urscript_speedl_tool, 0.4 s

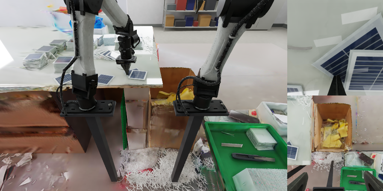R 273 101 686, 0 88 47, 100 -1 2, 92. L -93 410 695, 0 100 -6, 99 -1 -16, 0. Camera 1205, 0 64 77, 100 0 0

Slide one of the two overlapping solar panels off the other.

speedl(in_tool([0.000, 0.000, 0.000, 0.00, 0.00, 0.00]), a=5) # right
rq_move(3) # right
speedl(in_tool([0.003, 0.001, -0.005, 0.00, 0.01, 0.00]), a=5) # left
rq_move(212) # left
